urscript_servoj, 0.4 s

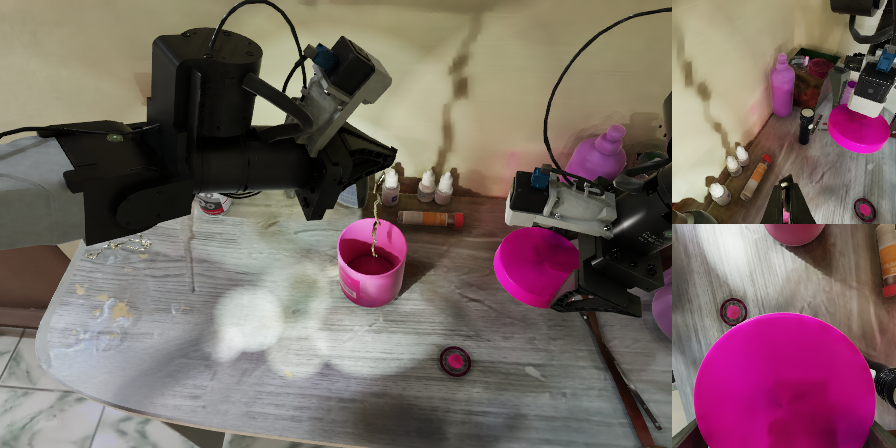R joints -15 91 75 -77 -21 -94, 271 -321 146, 4 36 -93, 98 -20 -3, 88. L joints -47 102 78 2 17 6, 328 -123 248, 38 -86 -36, -91 -40 1, 6. Camera 3 -113 595, 57 7 -82, 7 -100 -4
servoj([-0.2636, 1.5888, 1.3038, -1.3392, -0.3651, -1.6374]) # right
rq_move(12) # right
servoj([-0.8284, 1.7834, 1.3581, 0.0414, 0.3026, 0.1133]) # left
rq_move(238) # left

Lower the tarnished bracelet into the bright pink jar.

rq_move(124) # right
servoj([-0.8505, 1.9229, 1.4713, -0.2401, 0.2357, 0.1846]) # left
rq_move(255) # left
